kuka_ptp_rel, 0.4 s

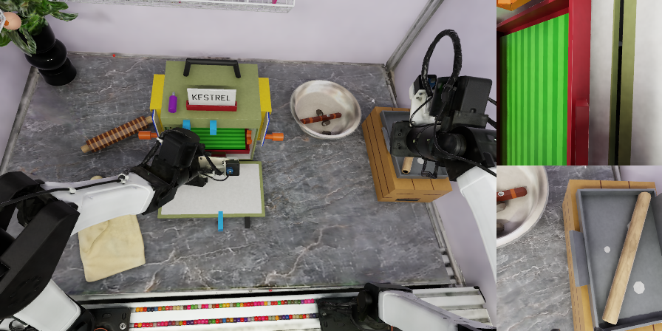R joints -7 73 71 -50 12 -6, 330 -376 228, 56 -27 -78, -15 -96 22, 18. L joints -35 103 49 15 -3 66, 380 48 53, 65 -40 -64, -71 -1 -71, 6. Camera 12 22 734, 44 -10 -89, -5 -99 9

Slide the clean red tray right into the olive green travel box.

L: PTP_REL {A1 0.85, A2 1.46, A3 1.88, A4 -0.38, A5 0.64, A6 0.54}
L: GRIP(0.0)
